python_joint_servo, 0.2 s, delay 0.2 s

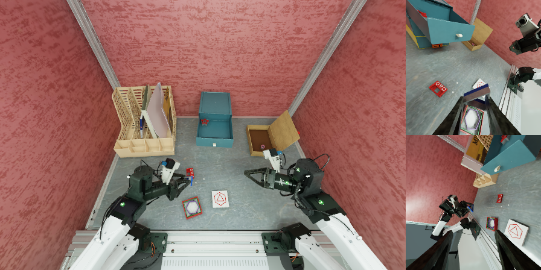R joints 14 41 35 -14 -54 48, 196 -118 258, 35 91 -22, 33 -34 -88, 70. L joints -20 38 28 -18 37 -6, 200 127 192, 45 -80 -39, -71 -59 39, 40. Camera -47 59 799, 63 -1 -78, 0 -100 1
right.servo_j([0.247, 0.714, 0.604, -0.250, -0.936, 0.831])
right.gripper.move(0.070)
left.servo_j([-0.346, 0.668, 0.487, -0.323, 0.647, -0.104])
left.gripper.move(0.040)

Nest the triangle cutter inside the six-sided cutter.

right.servo_j([0.359, 1.017, 0.558, 0.396, -1.190, 1.117])
right.gripper.move(0.071)
left.servo_j([-0.421, 0.809, 0.403, 0.343, 0.859, -0.203])
left.gripper.move(0.000)
